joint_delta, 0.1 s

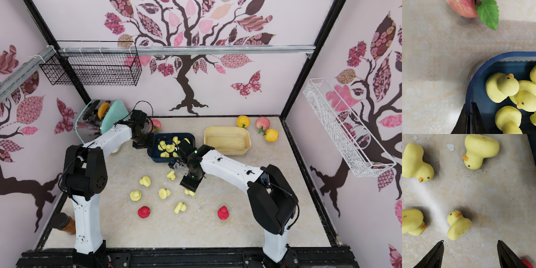R joints 44 109 83 -53 -3 -20, 282 -18 76, 11 17 -98, 90 -43 2, 67. L joints -11 127 102 -44 3 -12, 501 205 51, 34 -10 -93, 2 -99 12, 6. Camera -64 -53 796, 65 -1 -76, -2 -100 0

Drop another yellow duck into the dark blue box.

R510473474494486482501 L500500500500500500494
